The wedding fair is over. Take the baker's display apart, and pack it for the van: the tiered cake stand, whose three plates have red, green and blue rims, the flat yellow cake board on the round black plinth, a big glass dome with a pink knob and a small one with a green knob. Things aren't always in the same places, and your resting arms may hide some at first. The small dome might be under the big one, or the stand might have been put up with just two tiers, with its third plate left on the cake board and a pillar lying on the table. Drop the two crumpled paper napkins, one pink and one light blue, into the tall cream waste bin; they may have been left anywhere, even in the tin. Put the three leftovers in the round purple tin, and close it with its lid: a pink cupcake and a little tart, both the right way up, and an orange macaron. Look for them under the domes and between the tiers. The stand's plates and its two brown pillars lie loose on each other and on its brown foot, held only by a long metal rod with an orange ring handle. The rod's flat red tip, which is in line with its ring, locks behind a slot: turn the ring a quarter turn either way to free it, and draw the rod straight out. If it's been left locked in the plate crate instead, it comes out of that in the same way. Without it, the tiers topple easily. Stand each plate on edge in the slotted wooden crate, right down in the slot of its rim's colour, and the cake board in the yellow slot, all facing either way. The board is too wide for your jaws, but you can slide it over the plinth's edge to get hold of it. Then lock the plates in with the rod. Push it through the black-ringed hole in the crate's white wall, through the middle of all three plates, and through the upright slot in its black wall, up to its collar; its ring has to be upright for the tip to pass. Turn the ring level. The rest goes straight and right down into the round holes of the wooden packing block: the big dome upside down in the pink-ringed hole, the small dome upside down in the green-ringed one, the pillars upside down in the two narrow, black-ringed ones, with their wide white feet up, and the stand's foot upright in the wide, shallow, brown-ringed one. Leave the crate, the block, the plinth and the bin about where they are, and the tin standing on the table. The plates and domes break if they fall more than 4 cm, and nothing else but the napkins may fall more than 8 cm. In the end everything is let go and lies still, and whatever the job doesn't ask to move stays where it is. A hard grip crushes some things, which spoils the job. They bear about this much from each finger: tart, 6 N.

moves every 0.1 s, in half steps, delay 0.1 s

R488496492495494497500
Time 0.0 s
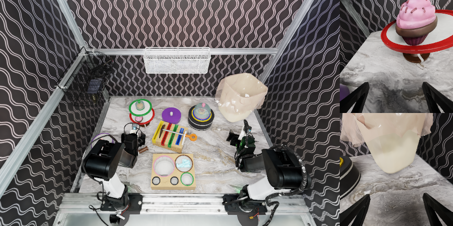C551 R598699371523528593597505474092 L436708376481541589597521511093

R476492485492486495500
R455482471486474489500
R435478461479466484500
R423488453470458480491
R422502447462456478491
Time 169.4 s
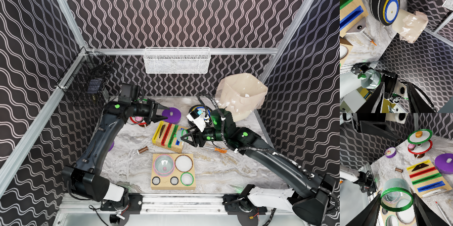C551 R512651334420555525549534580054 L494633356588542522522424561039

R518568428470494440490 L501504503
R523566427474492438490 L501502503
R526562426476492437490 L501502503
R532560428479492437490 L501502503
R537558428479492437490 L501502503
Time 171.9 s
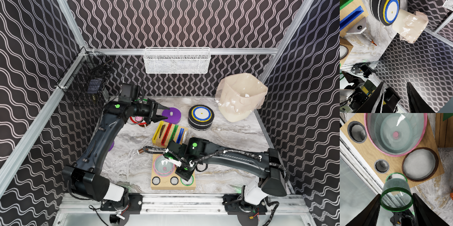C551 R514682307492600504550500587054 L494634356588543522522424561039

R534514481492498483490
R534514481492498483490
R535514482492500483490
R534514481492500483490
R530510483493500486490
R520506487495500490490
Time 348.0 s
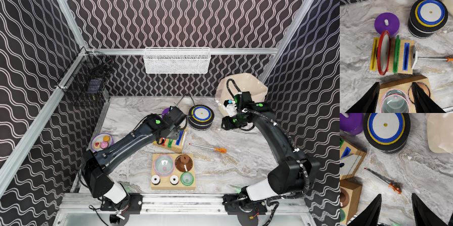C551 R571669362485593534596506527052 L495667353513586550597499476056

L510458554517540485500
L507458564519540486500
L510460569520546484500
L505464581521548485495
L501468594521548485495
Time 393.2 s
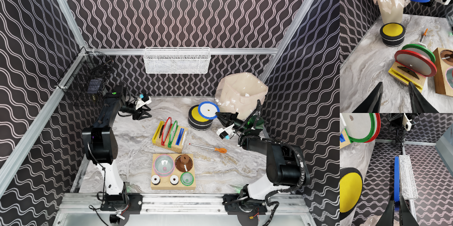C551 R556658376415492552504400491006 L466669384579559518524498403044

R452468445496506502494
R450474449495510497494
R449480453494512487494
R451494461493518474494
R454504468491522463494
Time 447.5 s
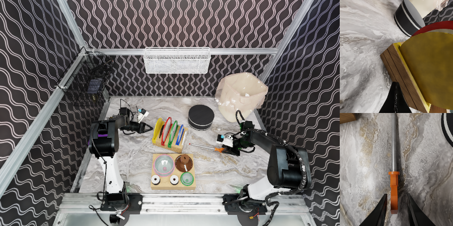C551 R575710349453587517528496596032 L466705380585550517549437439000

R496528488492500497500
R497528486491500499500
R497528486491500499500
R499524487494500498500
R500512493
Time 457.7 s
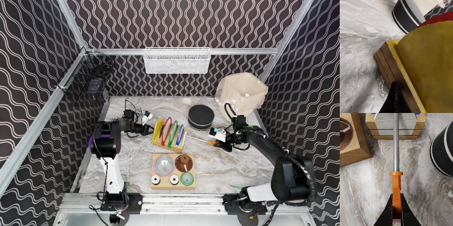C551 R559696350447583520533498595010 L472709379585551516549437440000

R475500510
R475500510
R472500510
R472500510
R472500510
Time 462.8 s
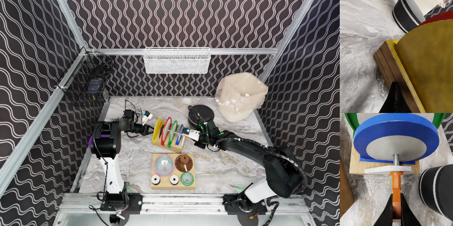C551 R529696360457575551532460586010 L472709379584551517549438440000

R502494508556500484491
R502494508554500483491
R502492508554500483491
R500494507539498487491
R501494506527498491491
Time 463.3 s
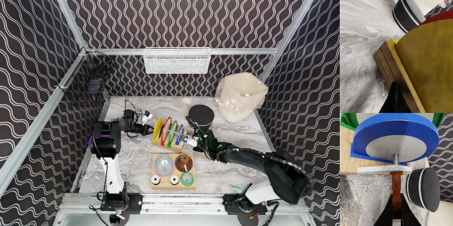C551 R529696360464560571527434570010 L471709379584551517550438440000

R502494504516496494491
R501494503510496495491
R501496503509496497527
R501496503509496497527
R502496501508496495520
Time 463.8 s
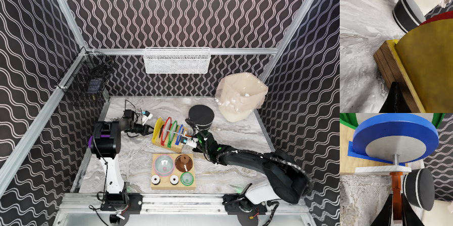C551 R528696361464557574527431567035 L471709379584551517550438440000

R504496498506496494500
R507498497503498495500
R507500497
R506492487
R506486480
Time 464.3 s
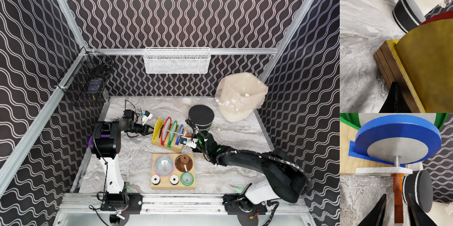C551 R529697361464557574523429566035 L471709379584551517550438440000

R505484482
R509488482
R511498483495504497500
R513502480493504496500
R511500479493504496500
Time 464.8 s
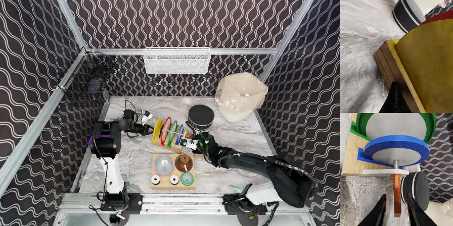C551 R528693358462555575523427565035 L471709379584551517550438440000

R514500478493506496500
R513502480493506496500
R514504485492506497500
R515508491494506498500
R513508494494506498500
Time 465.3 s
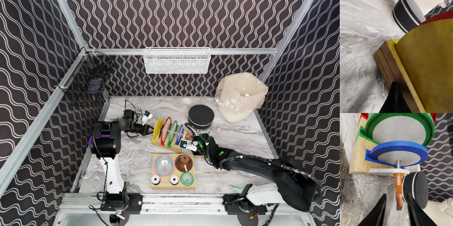C551 R528692355462555574522427565035 L471709379584551517550438440000

R512508496494506498500
R511504498496506500500
R511504498496506500500
R508502498496506500500
R506500499
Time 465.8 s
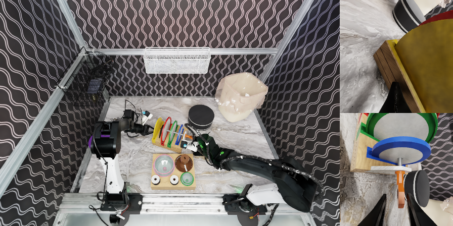C551 R529693355464557574522428566035 L471709379584551517550438440000

hold
R499496502
R498494503
R496492502
R496492502
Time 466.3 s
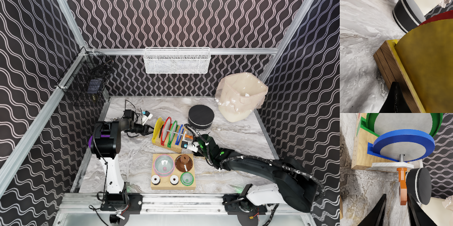C551 R530693354465558573523429567035 L471709379584551517550438440000

R496492502
R496494502
R496494502
R496494502
R494498498
R493502493
R495504492
R498508492
R498512492
R499516490
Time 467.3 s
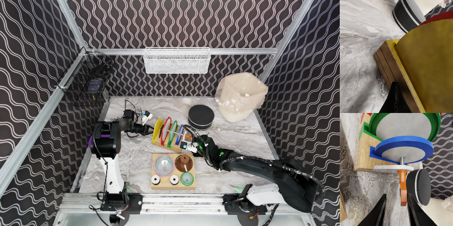C551 R528693353465558574522429567035 L471709379584551517550438440000

R501516491
R506516494
R508518495
R508518495
R508518495
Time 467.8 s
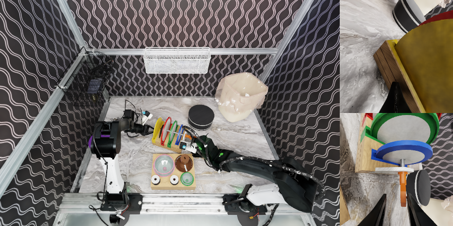C551 R527693353464557574523429566035 L471709379584551517550438440000

R508518495
R505516496
R504510498
R500506500
hold
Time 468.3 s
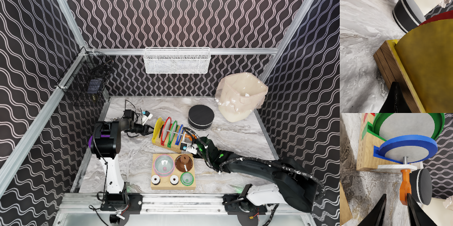C551 R528694352465557574523429566035 L471709379584551517550438440000

hold
R500504500
R501504498
R501504498
R501504498
R500504500
R501504498
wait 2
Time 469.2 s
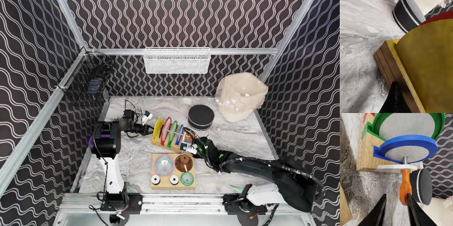C551 R528694352465557574523429566035 L471709379584551517550438440000

hold
R499506497
R499510497
R499508497
R498506499
R497498501
hold
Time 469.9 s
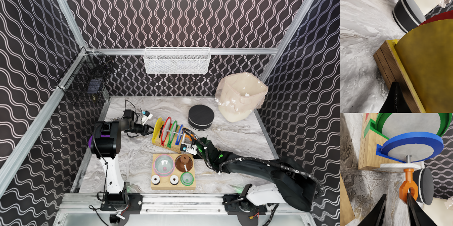C551 R528696351465558573522429567035 L471709379584551517550438440000

hold
hold
hold
hold
hold
hold
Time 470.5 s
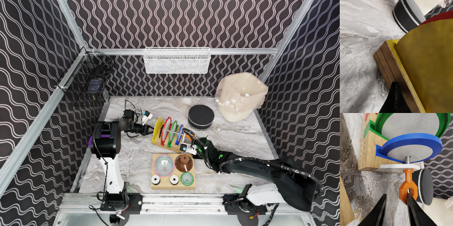C551 R528696352465558574523429567035 L471709379584551517550438440000

hold
R504492493 L492496502
R508484488 L483492504
R512470477 L470484509
R520460470 L459480516
R519468474 L463486517
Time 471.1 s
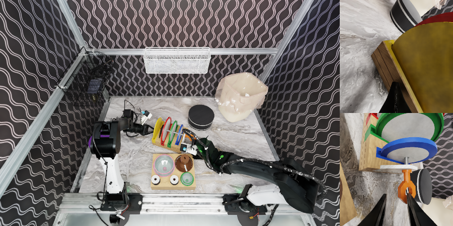C551 R528692349463556574524428566035 L471705378587547515545436438000

R520472477 L461496516500496507500
R517478480496502495500 L465506511498496511500
R516474482 L466506512498496511500
R512470489 L469508515500494512500
R509456494 L470502514499494513500
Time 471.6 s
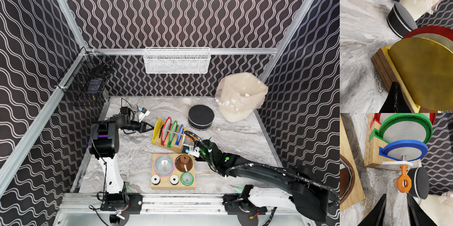C551 R531689346464558574523429566035 L468701379588545514543435438000

R505442496 L472492513499494513500
R501444498 L474492514500494514500
R503456499 L474498514503494514500
R504478498 L472504513503494514500
R504484498 L474504514505494515500
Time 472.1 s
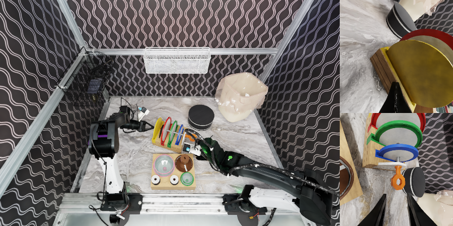C551 R531684345465558574523429566035 L468699379588546512543433439000

R503480499 L473504516505494515500
R502478501 L473504516506494513500
R501478503 L476504515506494513500
R499482502 L481508511503494514500
R500492500 L488508507502496511500
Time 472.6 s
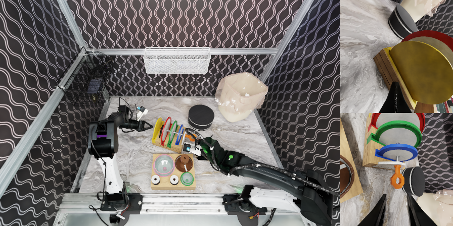C551 R531682345465557574523429566035 L466699380587547515546435440000

L494504506502498508500
L497500505
L498498503
hold
hold
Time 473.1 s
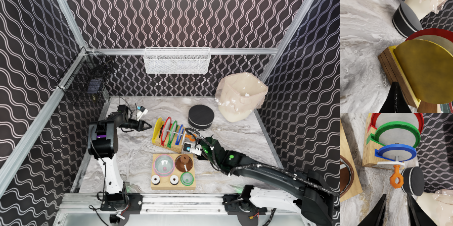C551 R531682345465558574523429566035 L465700381585551516549437439000

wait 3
R498502511487500506500
R496506521473498509500
R492514528459498512500
R493532526447496511500
R490546515440492511494
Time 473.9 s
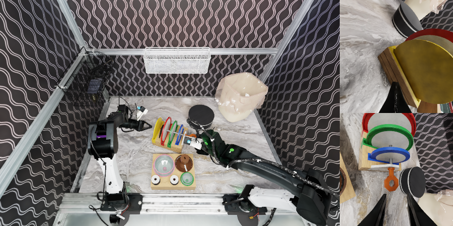C551 R531679351463563568529438573035 L465700381585551516549437439000

R490550508435490513494
R490548505434490514495
R489546502434488514500
R489544498433488516500
R491544496434490517500
